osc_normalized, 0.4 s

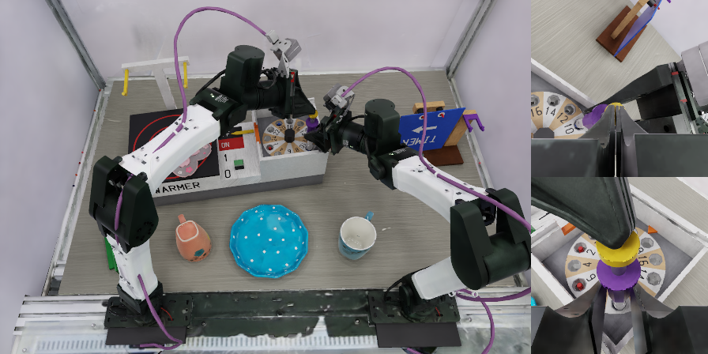R 376 -89 192, 60 76 -24, 79 -62 0, 20. L 382 -77 275, 39 -85 -34, -72 -51 47, 0. Camera -193 7 938, 51 2 -86, -1 -100 -3

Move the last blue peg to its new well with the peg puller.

[0.000, 0.000, 0.024, 0.005, 0.004, 0.007, 1.00, -0.001, 0.001, -0.050, -0.002, -0.003, 0.000, 1.00]
